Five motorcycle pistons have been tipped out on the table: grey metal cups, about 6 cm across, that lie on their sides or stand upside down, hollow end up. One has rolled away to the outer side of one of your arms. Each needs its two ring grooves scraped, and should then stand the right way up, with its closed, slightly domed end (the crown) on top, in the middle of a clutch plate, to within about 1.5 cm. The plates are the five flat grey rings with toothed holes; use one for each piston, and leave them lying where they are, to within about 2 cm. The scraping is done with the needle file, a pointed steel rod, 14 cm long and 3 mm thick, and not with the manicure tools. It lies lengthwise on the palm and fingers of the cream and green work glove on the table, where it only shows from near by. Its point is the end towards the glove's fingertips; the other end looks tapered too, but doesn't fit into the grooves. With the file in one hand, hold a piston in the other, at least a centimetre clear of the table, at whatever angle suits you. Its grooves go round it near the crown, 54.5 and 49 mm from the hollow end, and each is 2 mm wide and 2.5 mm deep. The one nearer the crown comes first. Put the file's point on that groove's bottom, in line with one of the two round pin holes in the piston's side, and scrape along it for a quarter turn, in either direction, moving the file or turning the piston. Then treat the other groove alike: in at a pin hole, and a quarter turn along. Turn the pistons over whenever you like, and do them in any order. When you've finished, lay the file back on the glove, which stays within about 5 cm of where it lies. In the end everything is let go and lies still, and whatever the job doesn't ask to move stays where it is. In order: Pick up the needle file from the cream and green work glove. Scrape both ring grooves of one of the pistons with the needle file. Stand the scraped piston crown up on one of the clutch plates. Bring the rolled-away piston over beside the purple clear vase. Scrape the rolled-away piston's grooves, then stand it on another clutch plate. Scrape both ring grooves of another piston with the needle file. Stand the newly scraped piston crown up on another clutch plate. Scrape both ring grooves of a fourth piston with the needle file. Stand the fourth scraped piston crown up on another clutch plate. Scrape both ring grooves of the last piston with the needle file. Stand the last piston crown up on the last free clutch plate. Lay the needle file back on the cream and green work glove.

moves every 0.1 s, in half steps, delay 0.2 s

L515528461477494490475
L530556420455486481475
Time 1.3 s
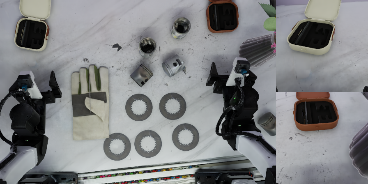C587 R575703287508547588600495494094 L417701278487540591599506511095

L553542386449482480487
L564526368451478484500
L568510369462476493500
L562504372474474500500
L563496384487476507500
